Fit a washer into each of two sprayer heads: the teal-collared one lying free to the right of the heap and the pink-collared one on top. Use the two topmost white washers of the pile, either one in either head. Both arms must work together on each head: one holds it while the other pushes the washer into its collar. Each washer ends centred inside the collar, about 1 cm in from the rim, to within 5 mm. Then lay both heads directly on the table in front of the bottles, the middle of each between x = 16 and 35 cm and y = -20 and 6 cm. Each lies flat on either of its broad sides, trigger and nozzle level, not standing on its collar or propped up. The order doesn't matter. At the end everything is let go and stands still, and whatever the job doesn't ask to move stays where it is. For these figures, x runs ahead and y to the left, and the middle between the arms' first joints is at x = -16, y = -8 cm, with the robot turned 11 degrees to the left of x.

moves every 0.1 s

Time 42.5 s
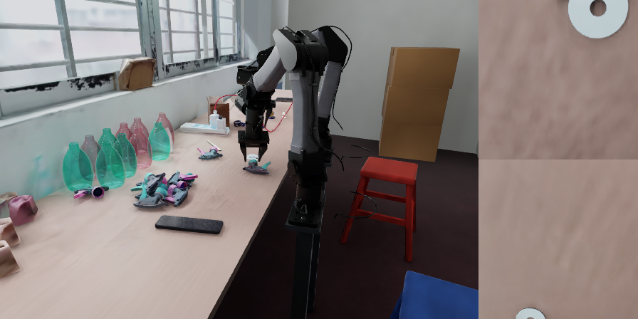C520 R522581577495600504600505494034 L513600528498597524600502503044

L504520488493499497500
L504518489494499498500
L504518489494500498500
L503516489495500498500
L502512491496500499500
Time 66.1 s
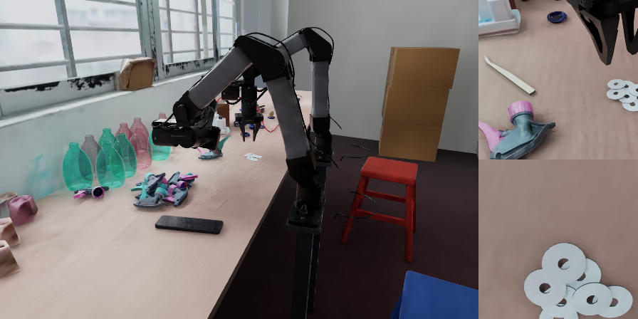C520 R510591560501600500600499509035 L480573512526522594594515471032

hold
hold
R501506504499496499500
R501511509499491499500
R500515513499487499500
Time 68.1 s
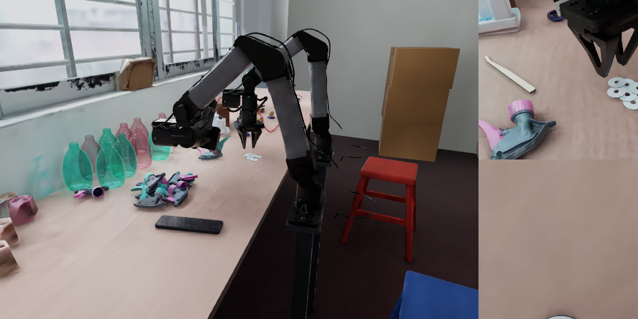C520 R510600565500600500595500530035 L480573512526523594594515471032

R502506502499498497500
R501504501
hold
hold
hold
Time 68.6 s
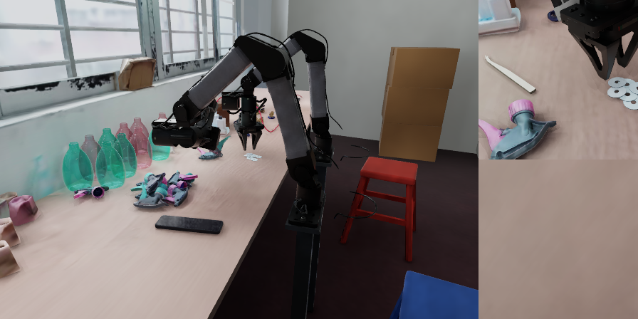C520 R511602566502600500595498531035 L480573512526523594594515471032

hold
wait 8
R499502499
R499505498
R499506498
R499508498
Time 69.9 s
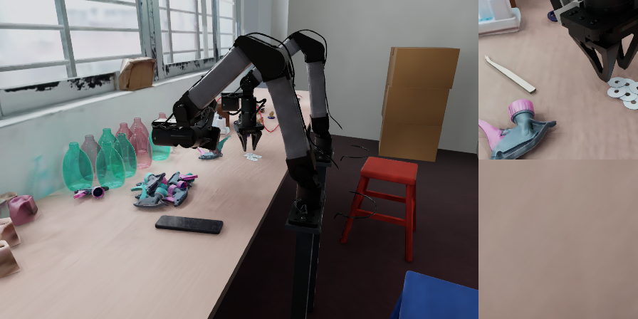C520 R511603566503600499595498531035 L480573512526523594594515471032

R499508498
R500510498
R501511498
R503510498
R504508498
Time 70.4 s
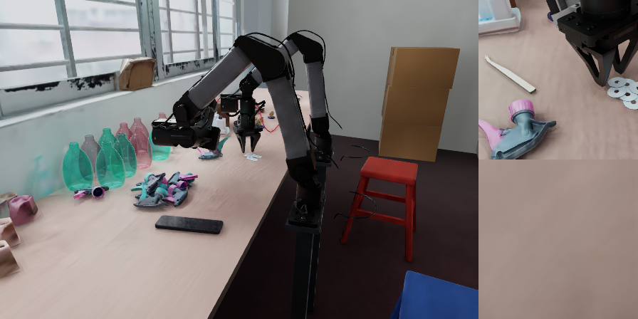C520 R510604566501600499595499531035 L480573512526523594594515471032

R504506498
R505506498
R505506498
R505506498
R504504499
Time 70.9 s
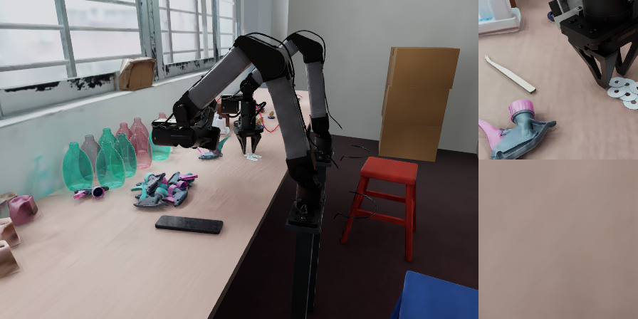C520 R511605566502600499595498531035 L480573512526523594594515471032

R502502499
hold
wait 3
R500500500
R500501500
hold
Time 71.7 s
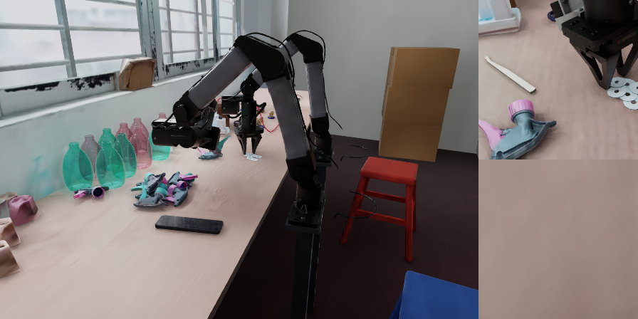C520 R511606566502600499595498531035 L480573512526523594594515471032

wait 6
R500500500
R500500500500500500495
R500500500500500500495
R501500500500500500495
R502500500501500499495
R502500500501500499495
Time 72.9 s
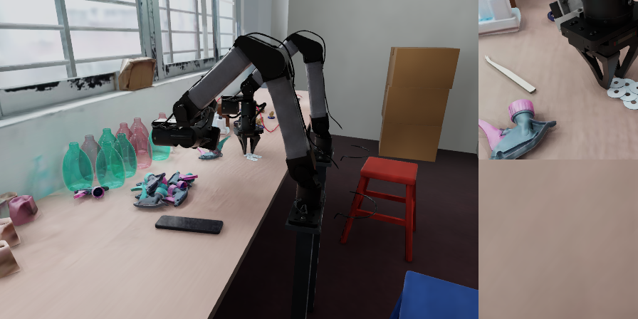C520 R510606566501600499595500531027 L480573512526523594594515471032

R502500501501500499495
R502500501501499499495
R502500501501499499495
R502500501501499499495
R502500501501499499495
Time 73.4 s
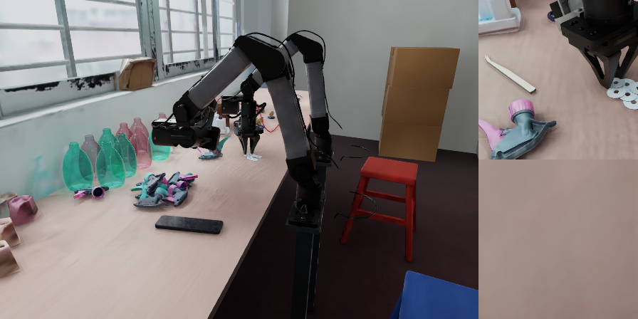C520 R510606566501600499595500531024 L480573512526523594594515471032

R502500500501499499509
R502500501
R502500501
R502500501
R502500501
R502500501
hold
R502500500
R502496500
R502493501
R502489501
R502486501
R502486501
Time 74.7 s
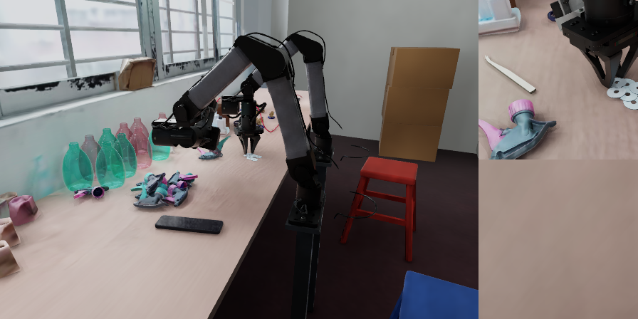C520 R511606566502600499595498531024 L480573512526523594594515471032

R501486501
R497487501
R495487501
R494487501
R494487501500500503500
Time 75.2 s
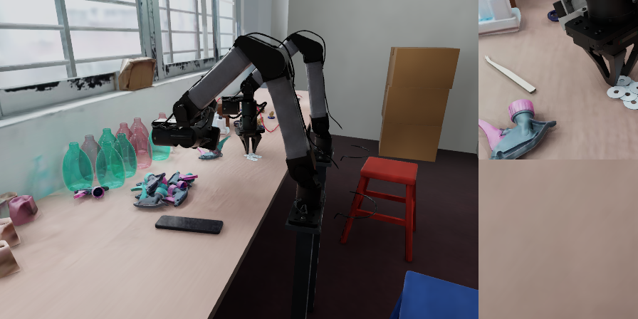C520 R512605565504600499595496531024 L480573512526523594594515471032

R494488501500500503500
R496490501
R498495501
hold
hold
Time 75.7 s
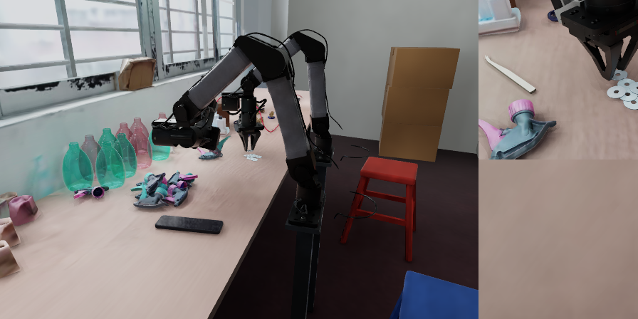C520 R511602566502600499595498531024 L480573512526523594594515471032

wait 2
R499492500500499501500
R499484500500498501500
R498479499501491504500
R498479498502485506500
R499481497503479506500
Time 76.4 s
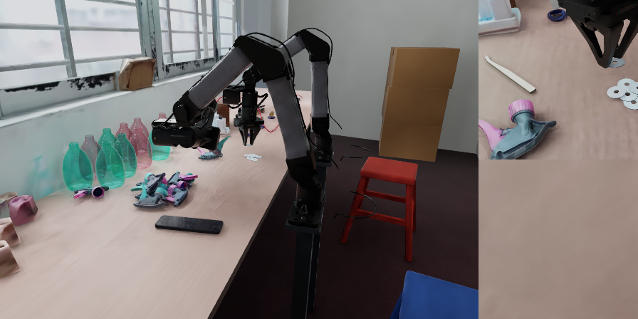C520 R510597566498600500594502535024 L480573512526523594594515471032

R499483496504475507500
R499484496504473507500
R499483496505472508500
R499484496505472507500
R500486495505471507500
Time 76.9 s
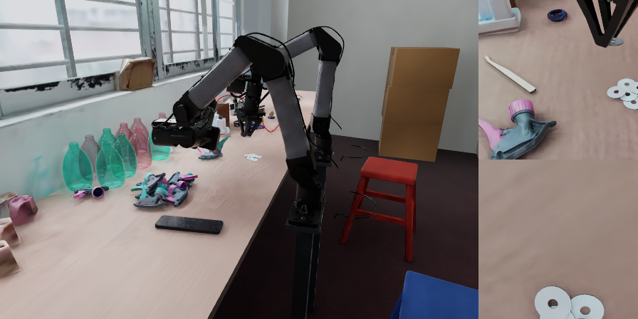C520 R508587564484599502577511563024 L480573512526523594594515471032

R499488494505471507500
R497488492505471507500
R496488489505470508500
R494488487504470508500
R492488486504470509500
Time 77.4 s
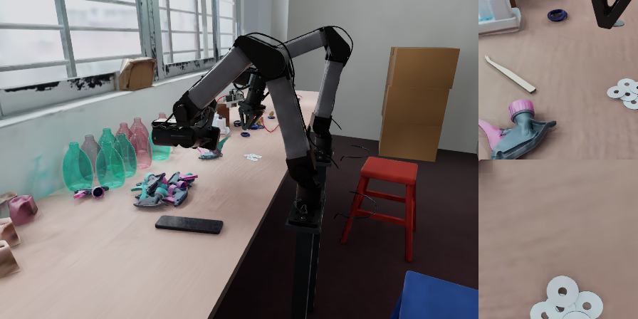C520 R507580562474597502552512585024 L480573512526523594594515471032

R490489485503471509500
R488489482502470510500
R486488481502470511500
R483486479501470512500
R479485478501470513500
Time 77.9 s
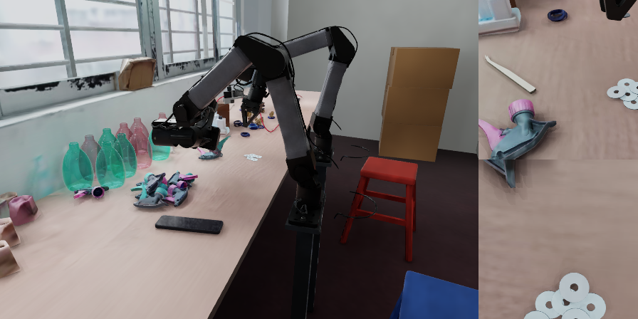C520 R507577559469595497522510597024 L480573512526523594594515471032

R476483477501470515500
R473480476501469517500
R471477475500469518500 L504502512502497499490
R469475474500469518500 L507504525503494499490
R469475473500469518500 L510503536506490500490
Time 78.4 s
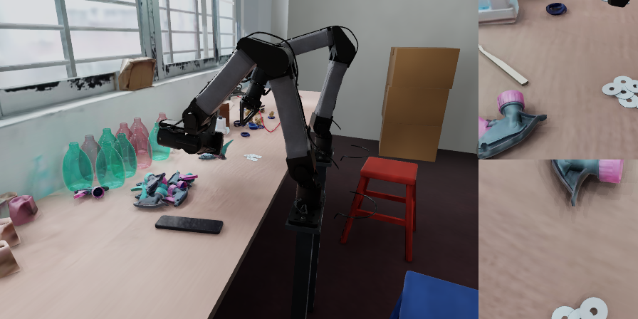C520 R503572553463592488489508599024 L483578514524522594596509473032

R470477473500470518500 L502491546508488504490
R475483478499477515500 L493486538509488507490
R476486480499479513500 L495485540509486507490
R476486480499480513500 L497483540510485507490
R475486480499480513500 L496481538510485507490
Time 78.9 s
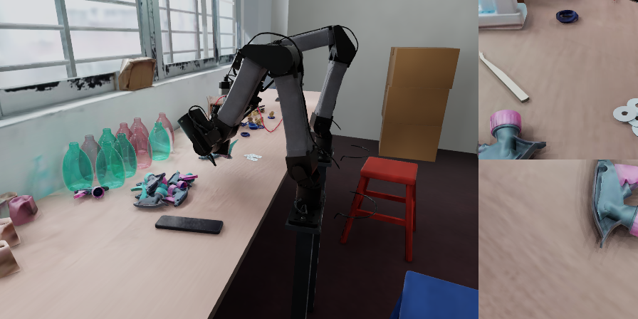C520 R500568549458589482467504594024 L486581524519520596598508479032

R477489481498483511500 L494482531510486507490
R479491483498486510500 L491485524509487505490
R480492484497488509500 L489486516508488505490
R480492485497489509500 L492488513507490505490
R480492486497490509500 L496492511505491505490
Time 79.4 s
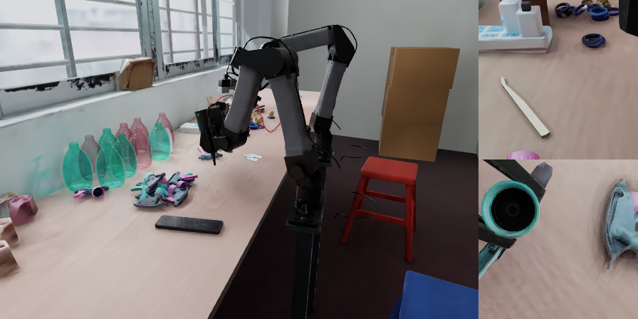C520 R498566546457587477454501589024 L486578534509514599599511490032

R480492486497491508500 L497494510505492504490
R480492486497491508500 L497495510504492504490
R480492486497491508500 L497496509504492504490
R482494487497492508500 L498495507504493504490
R483495488497493507500 L497495503504494504490
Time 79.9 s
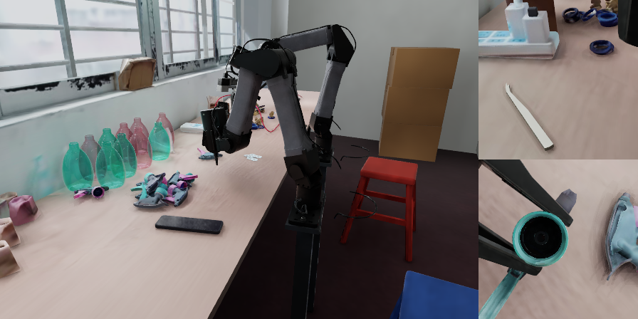C520 R497565545457587475450499586024 L486579538506512599599511493032

R483495488496494507500 L496494501503495504490
R483495489496495507500 L497494500503495504490
R483496489496495506500 L497494500503495504490
R485495491497496506500 L497494500503496504490
R488495494498497505500 L498494501503497504490
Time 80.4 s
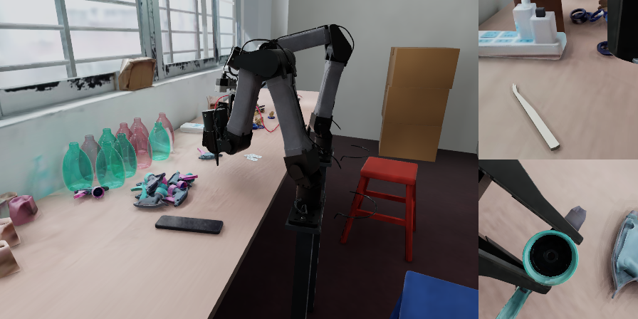C520 R495565543456585471446500584024 L485579538503511599599512496032

R492494496499499505500 L499494501502498503490
R495496499 L500496500
R498499500
L500498500
R501501501
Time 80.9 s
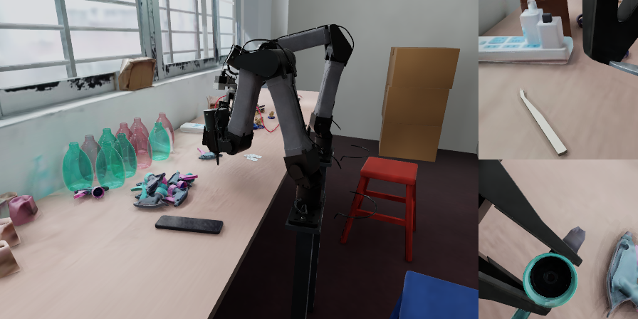C520 R493564542452583470445499584024 L485578538501510600599514498032

R502502501
R502502501
R502501501
R502502501
R502502501
R502502501
R502501501
R502501501
R502502501
R502501501
R502502501
R502501501
R502501501
R501501501
R492506494
R483511487
R476516482
R470518482
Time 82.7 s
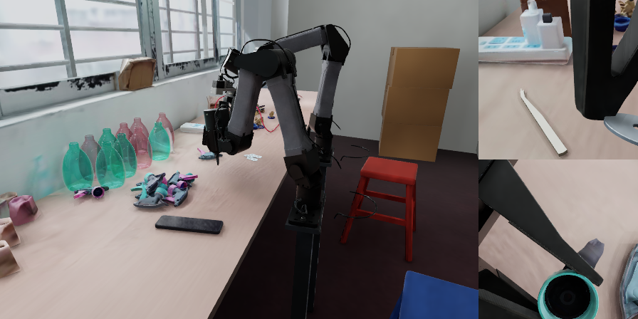C520 R491568538455584470444499583024 L485578538501510600599514498032

R472513489
R476507493499502503500
R480504497499502504500
R483506498499502503500
R486506498
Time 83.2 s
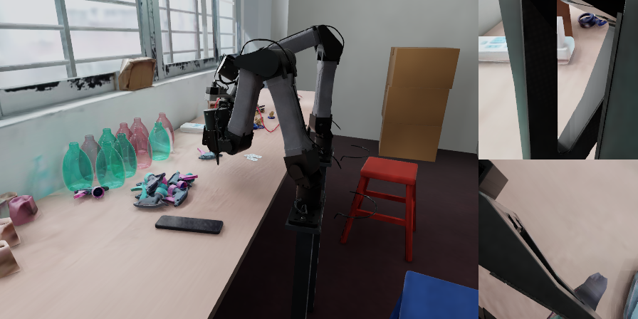C520 R486572535454584470445499583024 L485578538500510600599514498032

R490506498
R492506499
R492505499
R494506501
R496506504
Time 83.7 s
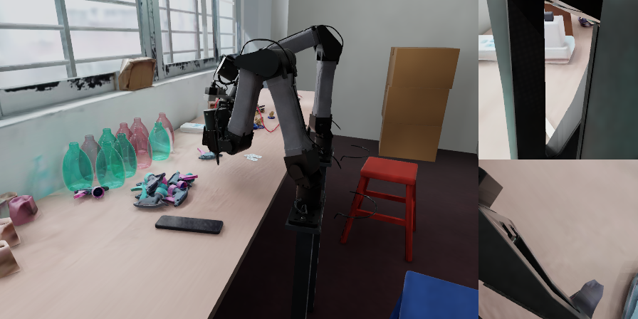C520 R485572535453583470445499583024 L485578538500510599599514499032

R499506505
R501505505
R501505504
R501504504 L500497500
R501503504 L500497500
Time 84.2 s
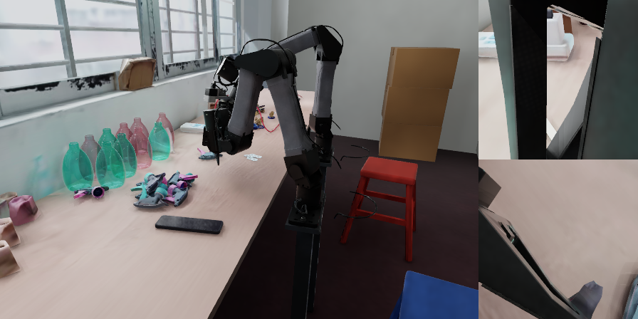C520 R485573535453583470445499583023 L485578538500511599599513498032

R501502504 L500497500
R501501504500501500514 L500497500
R501501504500500500506 L500497500
R502502502 L500497500
R503501500 L500497500
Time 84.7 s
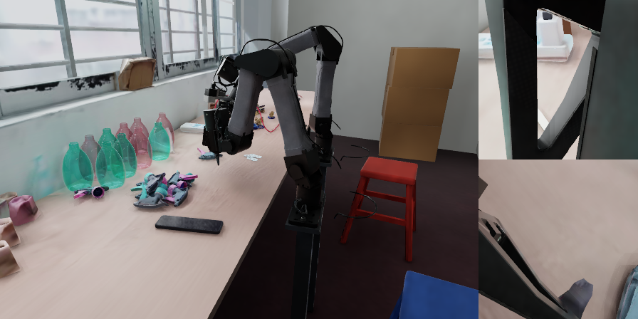C520 R485573537452583471446498584030 L485578538500511599599513498032

R503501499 L500498500
R503501499
R502500499
R503493499 L499498500
R504486500 L499498500
R504487500
R503488500
R502490500 L498501500
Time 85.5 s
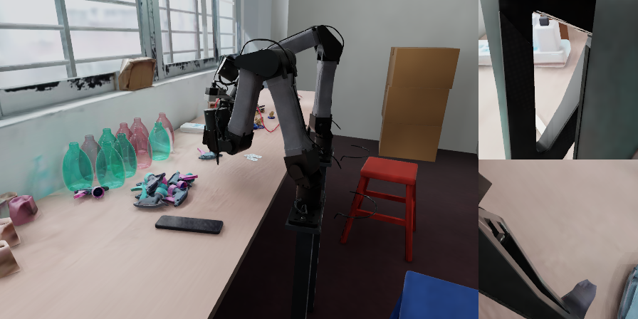C520 R485572537453583471446499584030 L486577538502509600599515497032

R502490500 L498502500
R501490500 L498502500
R501491500 L498502500
R499498499499500501471 L498503500
R497505497499500502471 L498503500
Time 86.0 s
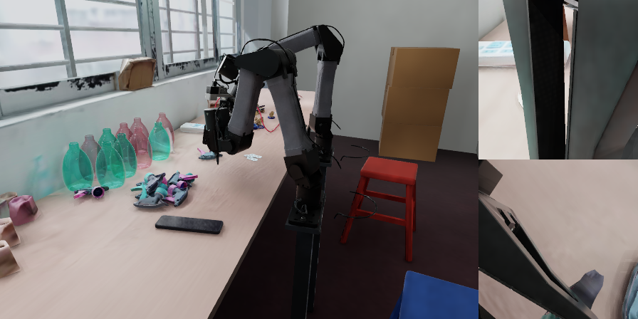C520 R487571536455584470445500584006 L486577538502509600599515497032

R494510497500500502489 L498503500
R493515497 L499503500
R492519497 L499503500
R490522497 L500503500
R490518498 L500502500
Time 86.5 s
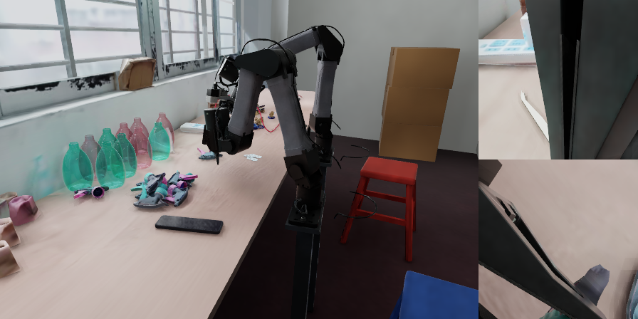C520 R487573536455584470445500583000 L485577538501509600599515498032

R490516498
R492515498
R492514498
R494503500
R495492502
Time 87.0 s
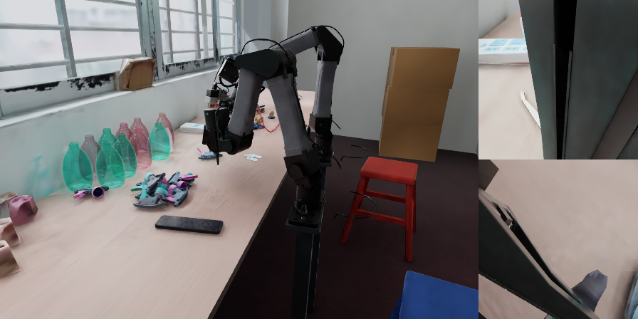C520 R487574536454584470445500583000 L485577538501510600599515498032

R500480505
R505470508
R508471509
R511476510
R511483508
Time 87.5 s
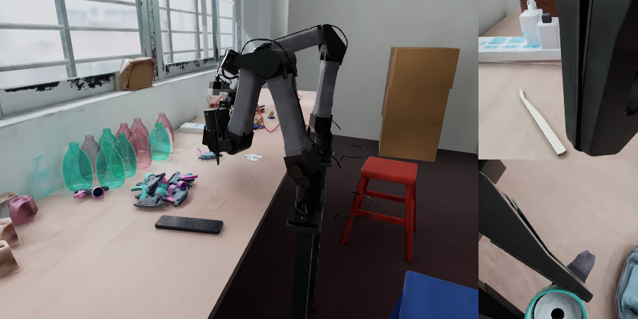C520 R489567539454584470445500584000 L485578538501510600599514498032

R508487506
R506489505
R505490505
R505489505
R505489505
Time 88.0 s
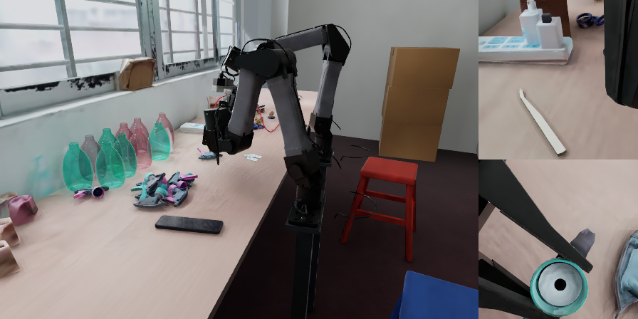C520 R492565540455584470445500584000 L485578538501510599599514498032

R503491504
R501493503
R499495502
R499495501
R498495501
R498495501
R498495501
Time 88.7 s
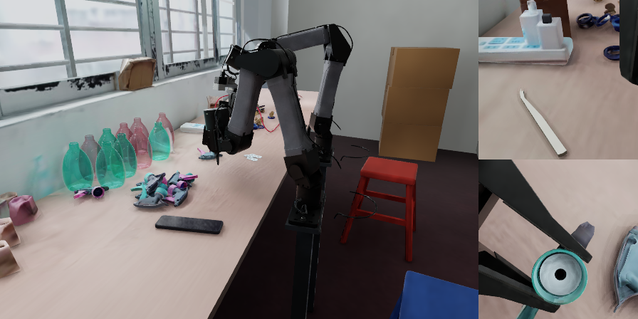C520 R493564541455584470445500583000 L485577538501510600599514498032

R498495501
R498497500
R498498500
R498498500
R498499500
R498499500
R498498500
R498499500
R498498500
R498499500
R498499500
R498499500
R499499500
hold
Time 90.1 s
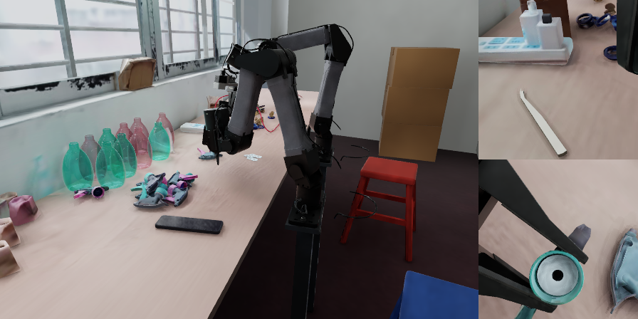C520 R493563541454584470445499584000 L485577538501510600599514498032

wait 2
R505500513
R510500526
R517508535500502499514
R526520533500502496505
R527527519499500493500
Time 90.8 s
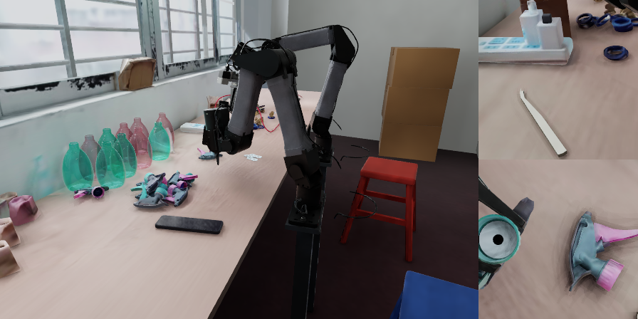C520 R495562554448581473450497586004 L485577538501510600599514498032

R522526507499504490500 L497503499495499500490
R516522499498510487506 L494505498491499499490
R516523499498516485508 L492507499484499499490
R518525501498521482507 L493511499479500498490
R519529503498524480506 L493519497474499496490
